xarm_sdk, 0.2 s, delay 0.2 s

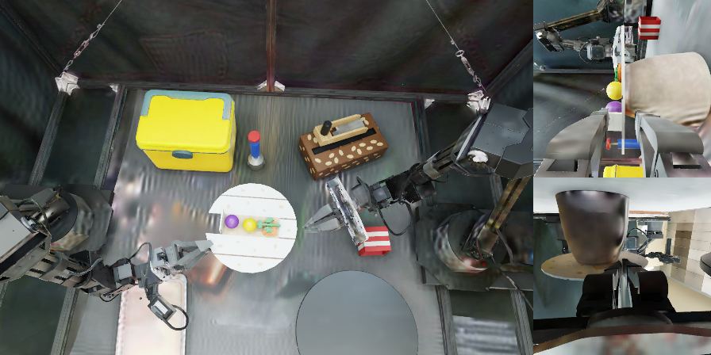R 10 -105 95, -44 89 -10, -89 -45 0, 0. L -45 108 113, 38 -93 0, 0 0 -100, 25. Camera -189 -24 871, 37 2 -93, 6 -100 0
right.set_servo_cartesian([9.9, -104.8, 94.8, -177.2, 84.2, -60.7])
right.set_gripper_position(0)
left.set_servo_cartesian([-44.6, 107.6, 113.4, -89.8, 0.0, -157.9])
left.set_gripper_position(319)

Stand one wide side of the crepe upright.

right.set_servo_cartesian([9.8, -104.8, 94.8, -177.2, 84.2, -60.6])
left.set_servo_cartesian([-42.8, 104.0, 113.1, -89.9, 0.1, -157.9])
left.set_gripper_position(329)
